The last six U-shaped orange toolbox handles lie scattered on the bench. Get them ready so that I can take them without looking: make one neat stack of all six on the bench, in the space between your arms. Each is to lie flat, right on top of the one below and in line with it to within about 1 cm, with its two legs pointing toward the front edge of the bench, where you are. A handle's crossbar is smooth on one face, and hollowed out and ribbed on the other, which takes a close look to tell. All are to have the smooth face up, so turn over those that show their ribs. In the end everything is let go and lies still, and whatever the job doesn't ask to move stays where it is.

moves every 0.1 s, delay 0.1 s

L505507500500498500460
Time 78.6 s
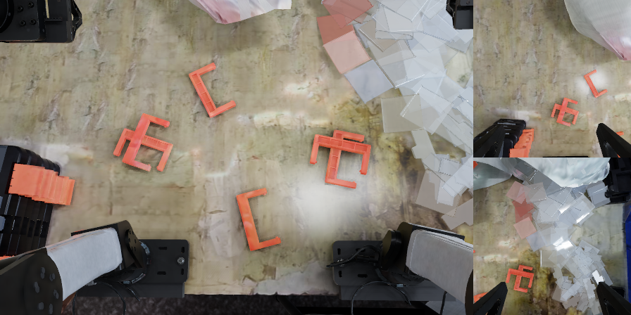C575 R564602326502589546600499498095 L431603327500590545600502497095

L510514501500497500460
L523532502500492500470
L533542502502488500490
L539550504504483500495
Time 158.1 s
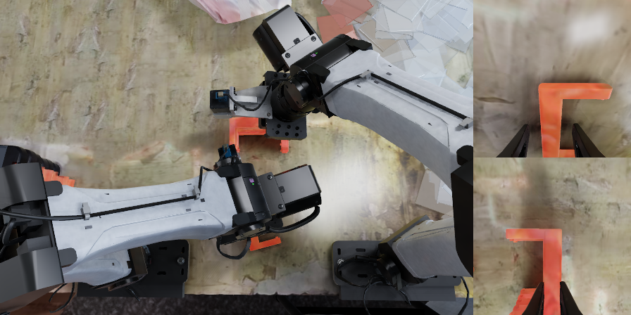C575 R499664314466594507501493600018 L492676272500600499597500525045

R502501500
R502501500
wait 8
R501501500499499499529 L500500500500500500460
R501501500499499499529 L500500500500500500460
R500499500500499500524 L500500500500500500475
R496494501501499503500 L500500500500500500483
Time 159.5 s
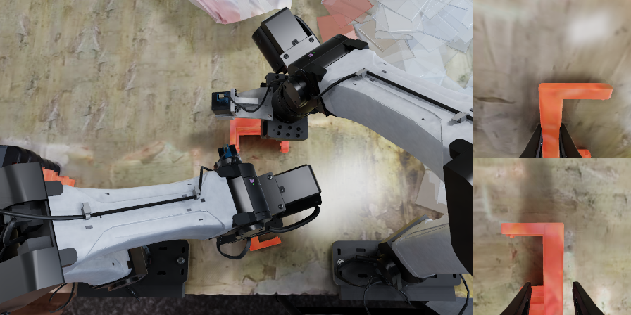C575 R501667314470595506501494600045 L492676272500600499597500525018

R494492502501499504500 L500500500500500500483
R494492502501499504500 L500500500500500500483
R494492501501499504500
R494489501501499504500 L500499500
R495486501501499504500 L500498500
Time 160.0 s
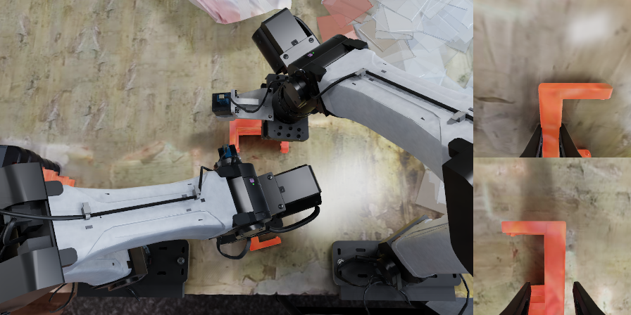C575 R500666313470595506501494600046 L492676272500600499597500525018

R499477501500501503500 L500491500
R503471500499502501500 L500483500
R521464500498511500500 L501471505501507500490
R539461500496519498500 L500463510501513500490
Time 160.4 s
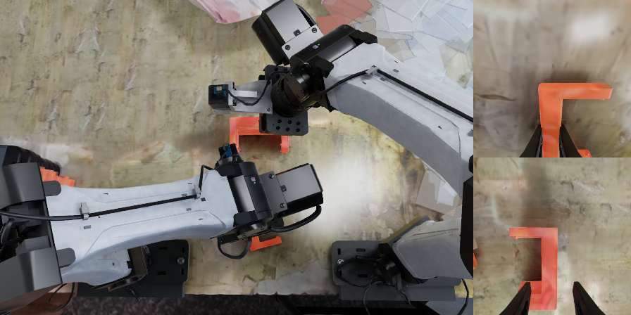C575 R499659315467594509501491600046 L492674272500600499597500525018

R561464499494530497500 L499462522502528501490
R572469498492536497500 L496466532502541502490
R578475497492539497500 L493473539503553504490
R579479497491540497500 L493478541504561505490
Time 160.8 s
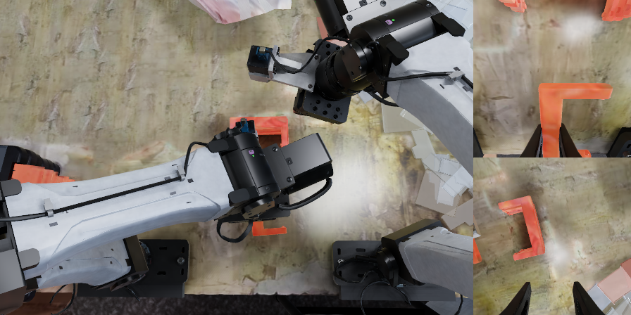C575 R517646317469593517529492595046 L495663279503600501600497502018

R577479497492540498500 L494483542504566506490
R576478498493540499500 L495484544505568507490
R575478498495540501500 L497484545505569506490
R574477498496539502500 L498484546505569506490
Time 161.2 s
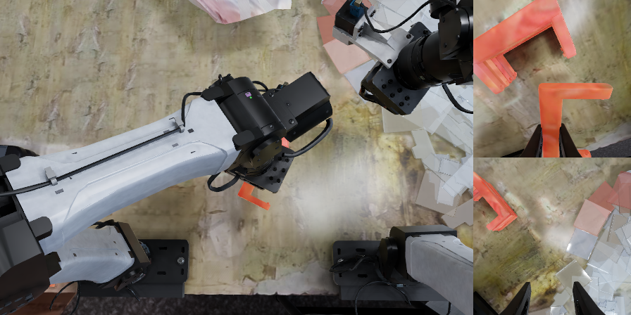C575 R542637319478594525567496574046 L496657292502600503585500447018

R560482497496532502500 L498489546505569506490
R547486497497526503500 L498493546505569507490
R525495497496515503500 L498500539505561507490
R511502498496509503500 L499504534504553506490
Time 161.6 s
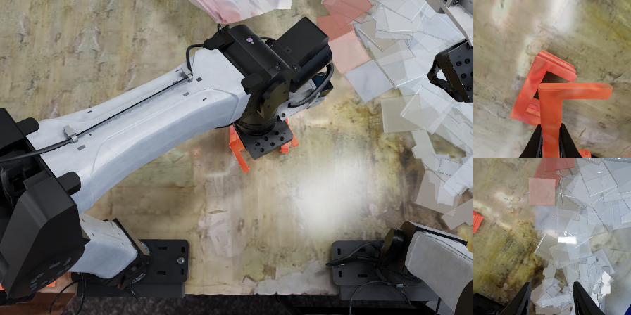C575 R562629319487594532588496547046 L497655306501600506538506408018

R502504498496504503500 L499506523503537504490
R500504499497503503500 L500505517503523501490
R501503500497503502500 L501501512503513499490
R501503501498503502500 L501499509503507499490
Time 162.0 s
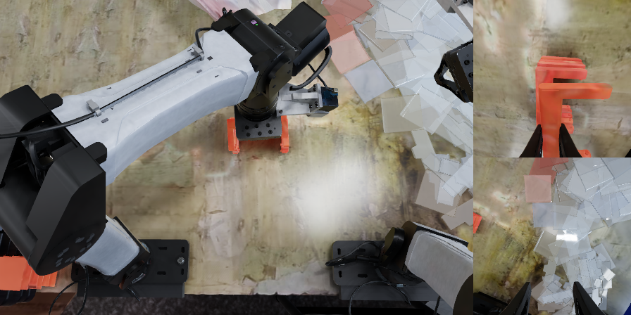C575 R563629318487594531590498544046 L497657311498600507504507400018

R501503501498502502500 L500499508503504499490
L500499507503502499490
L500499507
L499499506
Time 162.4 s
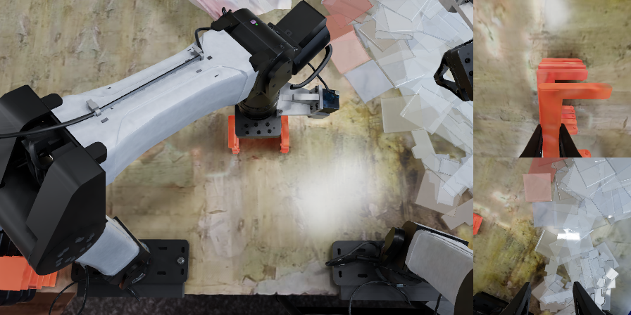C575 R564630318486595529591500542046 L497657312499600508499508400018

L499499505
L498500504
L499500502
hold
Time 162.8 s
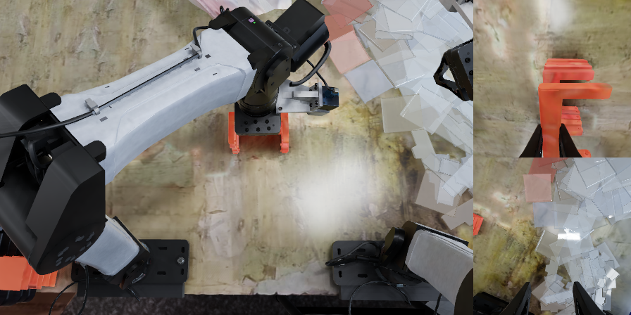C575 R564630318486595529591501542046 L497657313500600510499510400018

hold
hold
hold
hold
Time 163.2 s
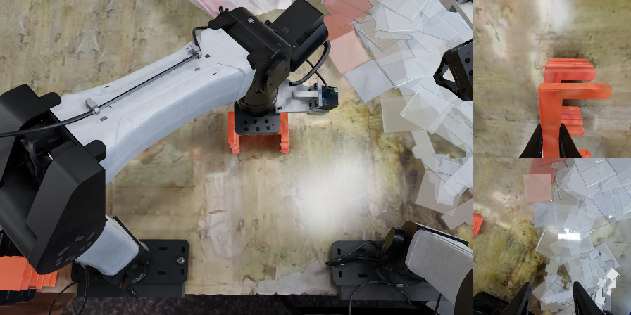C575 R564630318486595529591501542046 L497657313500600510499510400018

hold
L500501499
L501504500
L501507500
L502508501
L503509501
L503510502
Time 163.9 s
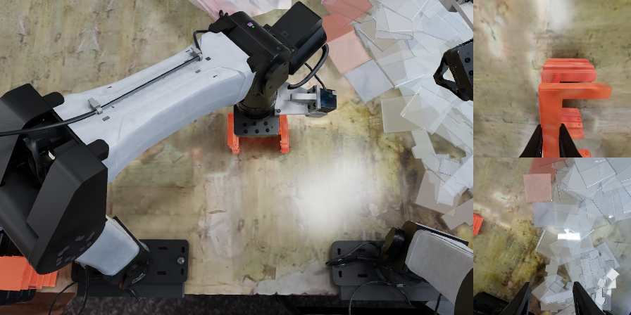C575 R564630318486595529591501542046 L497659313500600510499510400018

L503510502
L502510501
L502509500
L502508500
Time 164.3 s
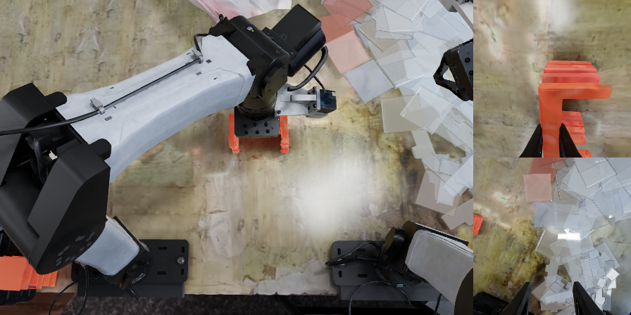C575 R564630318486595529591501542046 L497660313501599511499511401018

L501507500
L501506500
L501507499
L501506499
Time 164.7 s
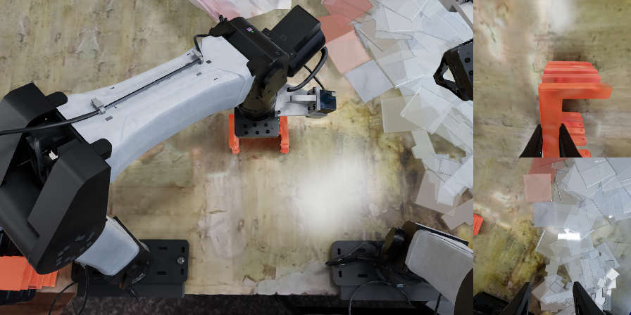C575 R564630318486595529591501542046 L497660313501599511499511401018

L501505499
L501503499
hold
hold
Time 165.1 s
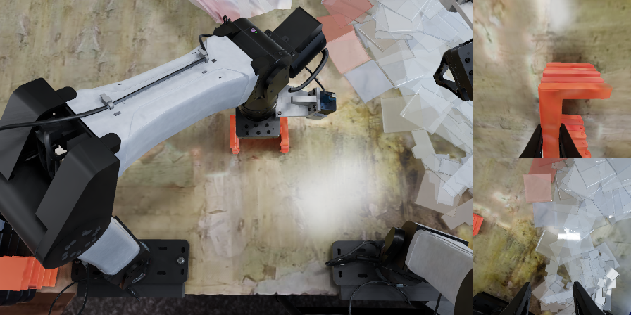C575 R564630318486595529591501542046 L497662314500600510499510401018

hold
L500500500499500501529
L500500500499500501529
L500499500500500500524
L500497501
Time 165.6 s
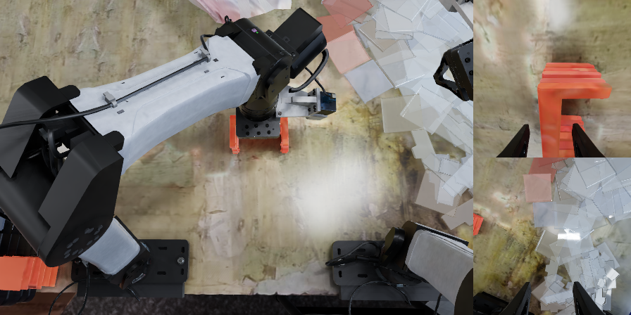C575 R564630318486595529591501542046 L497663314499600509499509400045

L500497501
L500497501
L501491500
L501485500
L497469500
L492455501
L473445499
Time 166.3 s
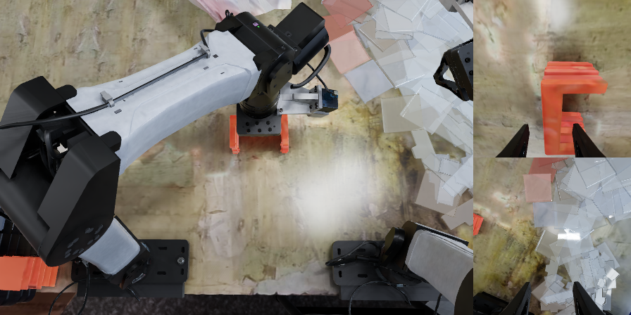C575 R564630318486595529591501542046 L497659314499600509499509400046

L454442497
L452459495
L464476492497502502500
L480491492497504502500
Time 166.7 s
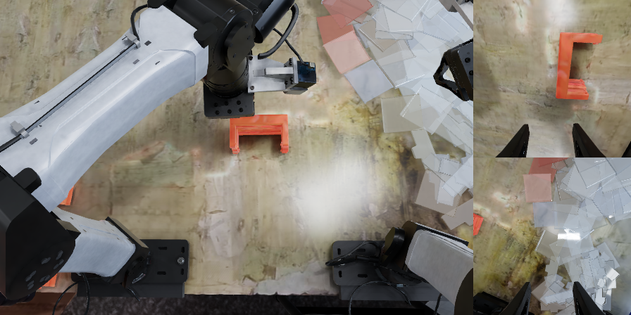C575 R564630318486595529591501542046 L486643316501599512503512401046

L487496494497504502500
L489495496499503500500
L489494497
L489493497
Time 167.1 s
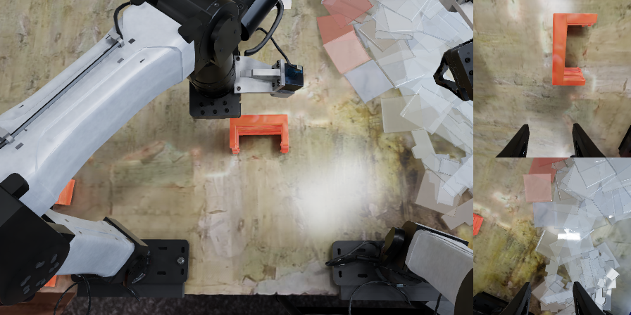C575 R564630318486595529591501542046 L483642315498599510500510400046

L490494496
L493497496
L495498495
L496499495
